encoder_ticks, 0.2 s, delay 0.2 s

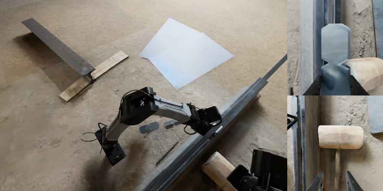R joints 34 90 91 -71 12 28, 308 -148 325, 39 1 -92, 6 -100 1, 39. L joints -30 118 83 -19 7 -42, 441 33 169, 45 -39 -81, 5 -89 46, 48. Camera 12 16 902, 34 46 -82, 81 -59 0
2434,3072,3082,1240,2188,2368,39,1708,3390,2991,1828,2123,1571,48

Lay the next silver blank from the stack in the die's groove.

2434,3072,3082,1240,2188,2368,40,1711,3395,2975,1848,2125,1572,43
